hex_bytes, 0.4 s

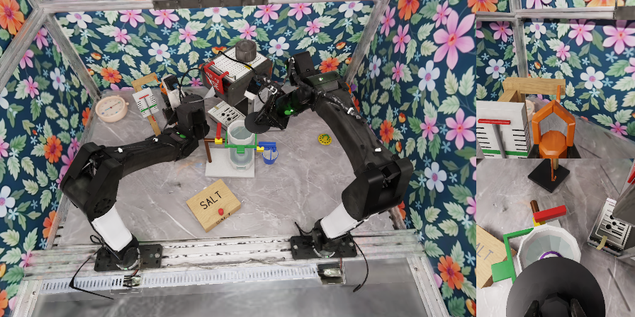R 58 596 507, -63 74 23, 33 -1 95, 21. L -228 586 598, -62 0 78, 78 1 62, 17. Camera 875, -1 85 53, 100 1 0

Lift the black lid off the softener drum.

75383579E7EF7D7810F26800800800800800800FFF
